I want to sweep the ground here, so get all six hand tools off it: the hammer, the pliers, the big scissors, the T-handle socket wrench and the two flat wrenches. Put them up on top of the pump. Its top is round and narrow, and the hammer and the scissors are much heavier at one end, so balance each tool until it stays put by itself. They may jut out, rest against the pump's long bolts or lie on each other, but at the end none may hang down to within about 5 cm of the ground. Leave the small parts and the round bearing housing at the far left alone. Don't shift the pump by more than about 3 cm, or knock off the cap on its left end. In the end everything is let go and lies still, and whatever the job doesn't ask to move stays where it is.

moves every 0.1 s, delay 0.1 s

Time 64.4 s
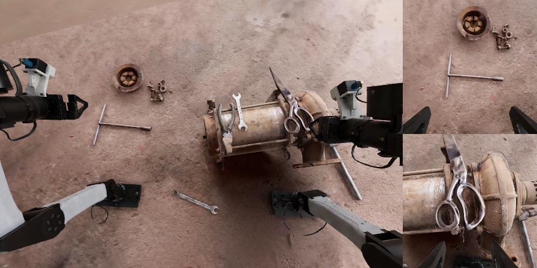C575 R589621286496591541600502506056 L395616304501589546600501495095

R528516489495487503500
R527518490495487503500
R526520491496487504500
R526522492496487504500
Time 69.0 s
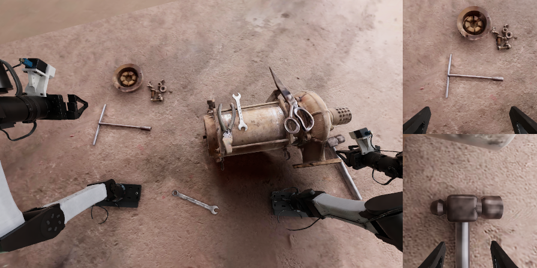C575 R646678277488588545595496532056 L395616304501589546600501495095

R491501501502499505500
R491501501502499505500
R491502501501499505500
R492502500501499505500
R492502500501499505500
R492502500501499505500
R492502500501500505500
R492502500501500505500
R492502500501500505500
R493501500501500504500
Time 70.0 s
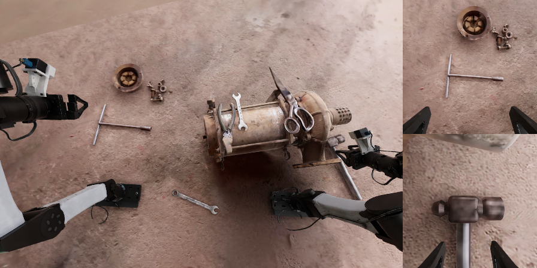C575 R645678277487588546595497532056 L395616304501589546600501495095

R493505500501500504500
R494508499501500504500
R494508500501500504500
R496508501501499503500
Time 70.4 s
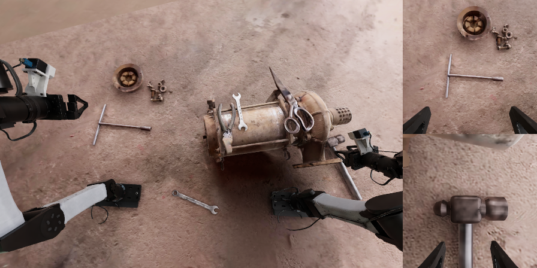C575 R644679277486588546595498532056 L395616304501589546600501495095

R497508501
R497508501
R497509501
R498509501
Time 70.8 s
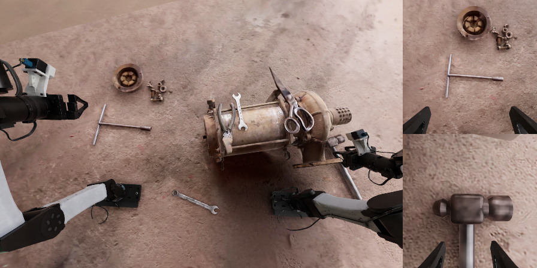C575 R644681276485588545594499533056 L395616304501589546600501495095

R498508501
R498508501
R498509501
R498508501
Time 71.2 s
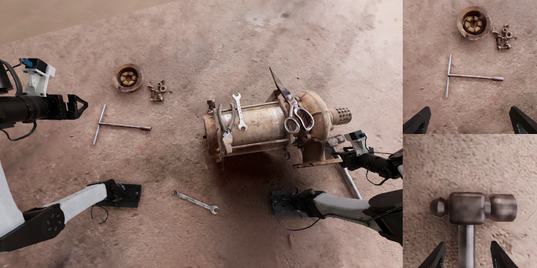C575 R644683276485588545594499533056 L395616304501589546600501495095

R498508501
R498508501
R497507502
R497509501
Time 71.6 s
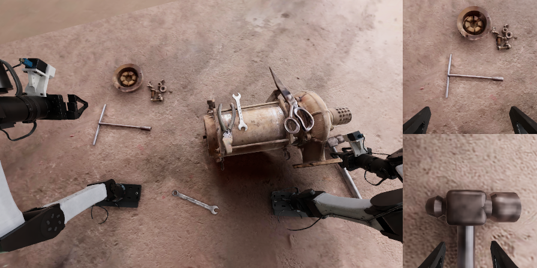C575 R645685276485588545594499533056 L395616304501589546600501495095

R498509501
R497508501
R498508501
R497508502
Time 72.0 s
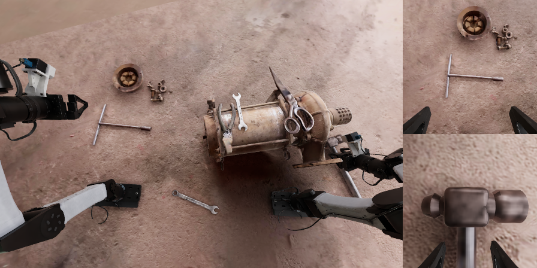C575 R645688276485588545594499533056 L395616304501589546600501495095

R497508502
R497509501
R498509501
R497508501
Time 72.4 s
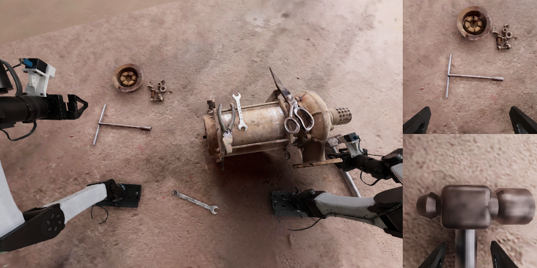C575 R645690276485588545594499533056 L395616304501589546600501495095

R497508501
R498509500
R498509500
R498511498
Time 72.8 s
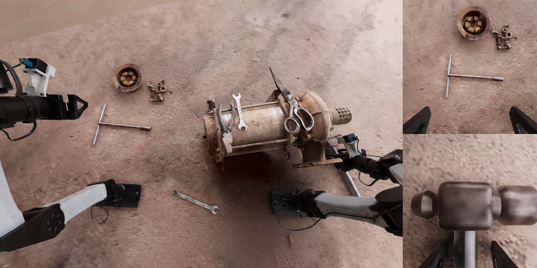C575 R645691275485588546595500532056 L395616304501589546600501495095

R500500500500500500500
R500500500
hold
hold
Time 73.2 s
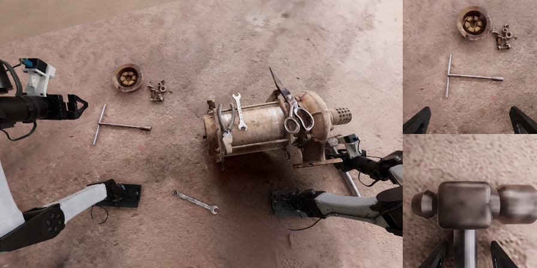C575 R645691275484587547595500532056 L395616304501589546600501495095

R502497500500500499492
R501493500500500499492
R502493501500500499460
R502494501500500499460
R502494501500500499470
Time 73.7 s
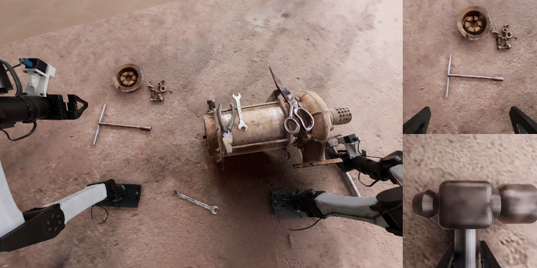C575 R644691275484587547595501532022 L395616304501589546600501495095

R503494502501500498487
R503494502501500498487
R503494502501500498487
R505488505503500498490
R506483509505499497490
R508473512507499496490
R509463514509499496490
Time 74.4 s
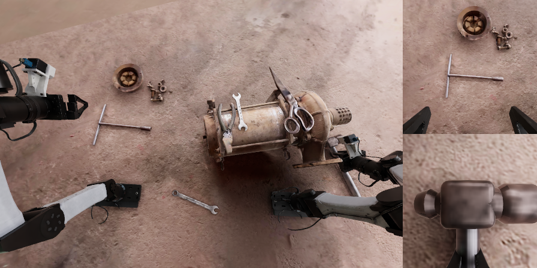C575 R644691275483587546595501532014 L395616304501589546600501495095

R509446517511499495490
R510430522515499494490
R516419521517502493490
R515431520517502494490
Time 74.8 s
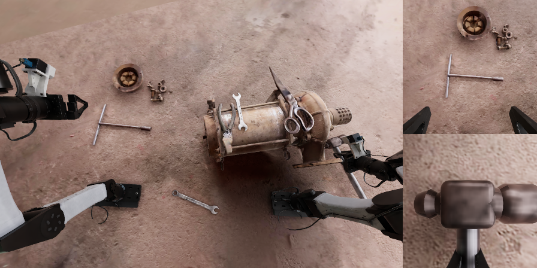C575 R645684274484588544595501532014 L395616304501589546600501495095

R515433515517505496490
R508429508516508498490
R503417505516509498490
R503425510517506496490
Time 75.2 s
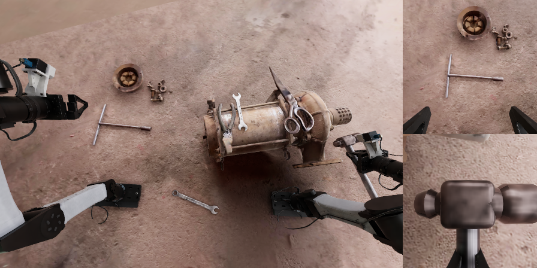C575 R648672272489588546597499526014 L395616304501589546600501495095

R498421513517505494490
R493421513517505495490
R486413514518506495490
R490425516517504494490
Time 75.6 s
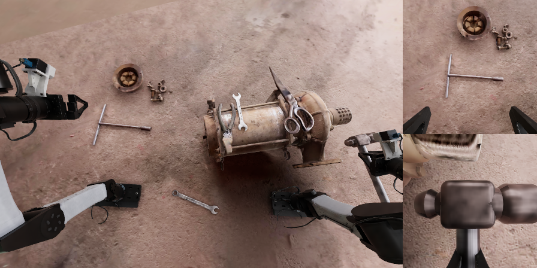C575 R647658270494587548598497518014 L395616304501589546600501495095

R488422518518504492490
R484422522518504493490
R486434522518502494490
R484426524519503491490
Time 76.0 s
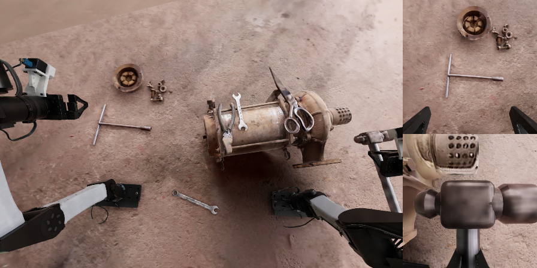C575 R642644270499586551599495511014 L395616304501589546600501495095

R479423526519504491490
R484432526518503492490
R480426528520503491490
R475427530520505492490
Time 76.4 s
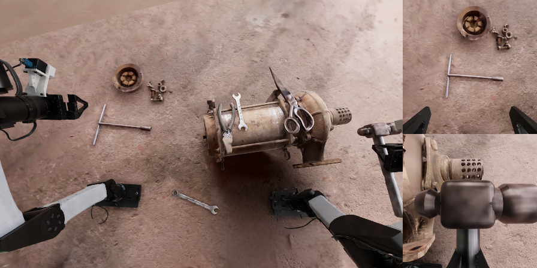C575 R635631273501584554600494507014 L395616304501589546600501495095

R469423533521506493490
R476431530521504492490
R478436527521505493490
R480442527520507494490
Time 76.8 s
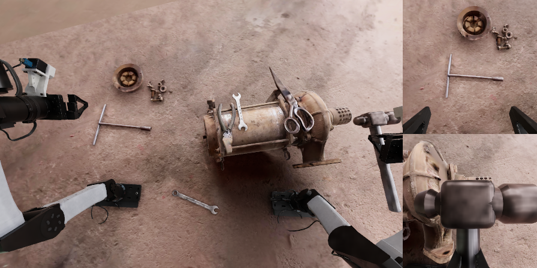C575 R624623278501583555600495505014 L395616304501589546600501495095

R480444530520507494490
R473442534522505495490
R473440534524507496490
R477441533525508496490
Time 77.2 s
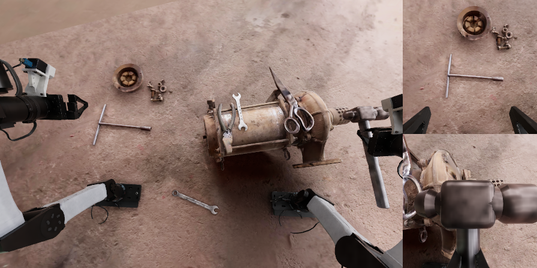C575 R613620282501586552600497503014 L395616304501589546600501495095

R476443534525509498490
R476445535526511499490
R477446536526510500490
R475448539526511501490
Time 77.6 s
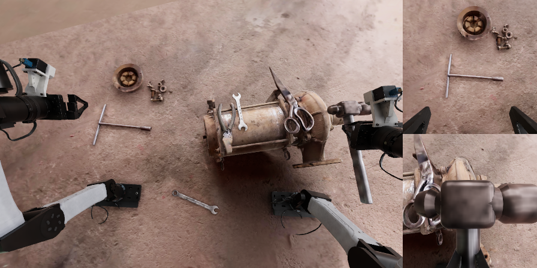C575 R601618285501586550600498502014 L395616304501589546600501495095

R474448541526512502490
R474449541527512503490
R471451541527512505490
R470452541526513505490
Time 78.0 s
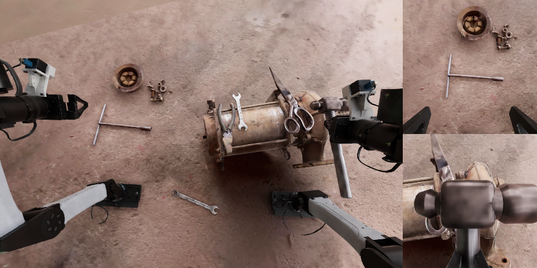C575 R589619288501587548600498500014 L395616304501589546600501495095

R472452541527513505490
R469455541526513506490
R468458539525514506490
R471458539525514506490
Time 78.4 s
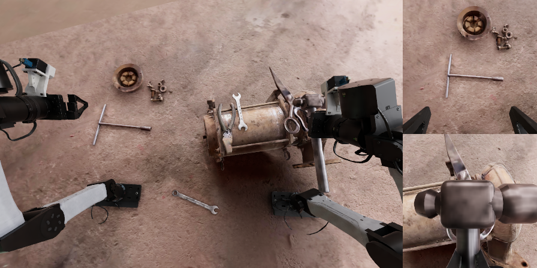C575 R578620292504588547600498497014 L395616304501589546600501495095

R469462538524513506490
R469466537522514506490
R472466536522514505490
R471472535521514505490
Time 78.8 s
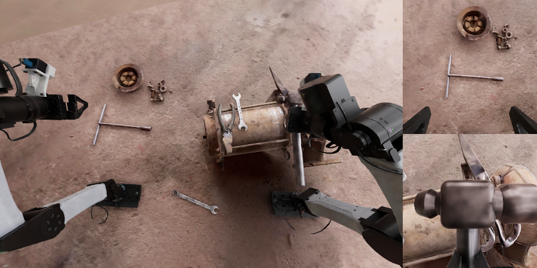C575 R566623295507589545600496492014 L395616304501589546600501495095

R473476532521514505490
R475477531520513505490
R483471530522511505490
R487469530522511505490
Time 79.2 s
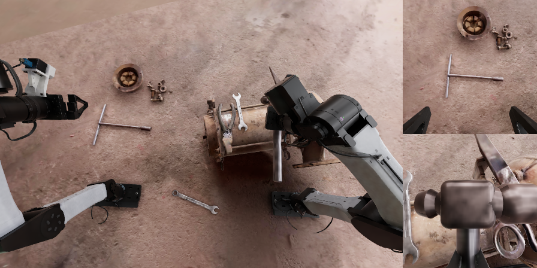C575 R557630297511591541599494486014 L395616304501589546600501495095

R490469529522511505490
R491470528522510504490
R491472527521509504490
R491471526521508504490
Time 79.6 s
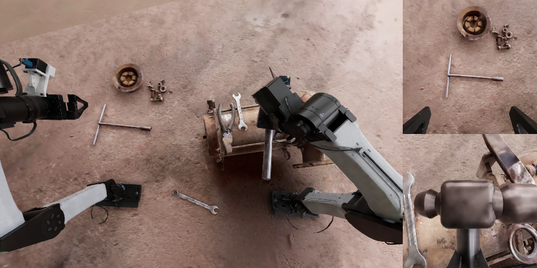C575 R553633298513591540598495481014 L395616304501589546600501495095

R493470526521507504490
R495471526520507503490
R495471525520507503490
R495473525519506502490
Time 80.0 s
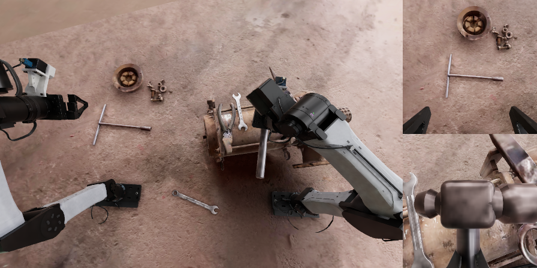C575 R551634299513591539598496478014 L395616304501589546600501495095

R495472524519506502490
R497469524520505502490
R498467524520505503490
R500465524521505503490
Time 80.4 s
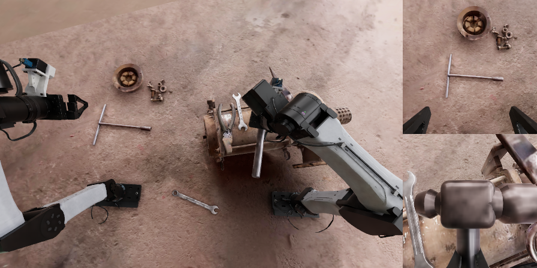C575 R549636299514591538597495477014 L395616304501589546600501495095

R500465524520504502490
R501465523520504502490
R501465523520504502490
R501466523520504502490
R501466523520504502490
R501468524520504501490
R501471524520504501490
R501473524520504500490
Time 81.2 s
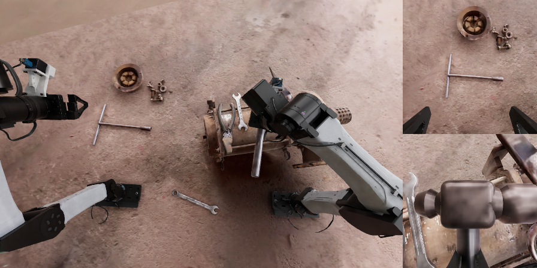C575 R549636299513591539597496476014 L395616304501589546600501495095

R501476525519504500490
R502478524519504499490
R502478524519504499490
R502479524519504499490
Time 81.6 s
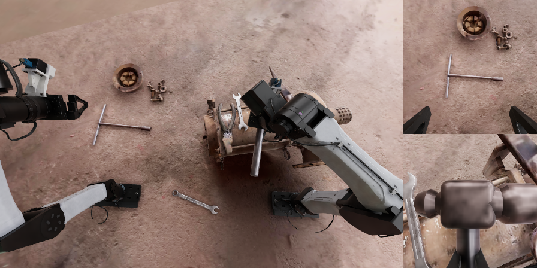C575 R549638300514591539597495476014 L395616304501589546600501495095

R501478524519504500490
R501476524519504500490
R500476524519504501490
R501477523519504501490
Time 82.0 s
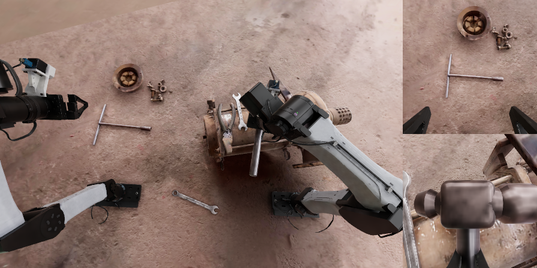C575 R549641300515591539597495476014 L395616304501589546600501495095

R501476523519504500490
R502478521517504500490
R502481518515503500490
R502482517514503500490
